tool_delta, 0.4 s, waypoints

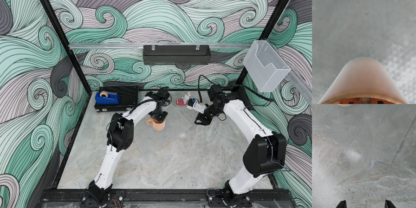R 221 699 475, -36 91 21, 52 1 85, 37. L 10 801 547, 10 98 16, 83 1 -56, 24. Camera 876, -1 76 64, 100 1 0

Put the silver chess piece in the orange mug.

R500500500500500500501 L485500425500501500499
